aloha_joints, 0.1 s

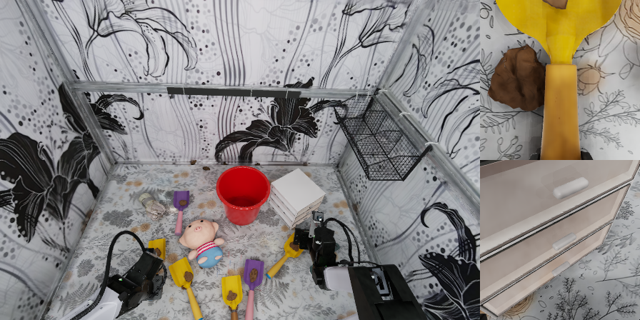R joints 2 88 17 43 9 3, 357 -318 70, 87 -12 -48, -12 -99 4, 93. L joints -26 62 20 -31 -7 -28, 184 249 19, 33 2 -94, 4 -100 -1, 24. Camera -59 -12 893, 68 -4 -73, -3 -100 3
[-0.460, 1.075, 0.355, -0.547, -0.127, -0.490, 0.26, 0.041, 1.540, 0.304, 0.744, 0.156, 0.047, 1.00]

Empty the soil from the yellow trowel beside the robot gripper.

[-0.460, 1.075, 0.355, -0.547, -0.127, -0.490, 0.00, 0.041, 1.540, 0.304, 0.744, 0.156, 0.047, 1.00]
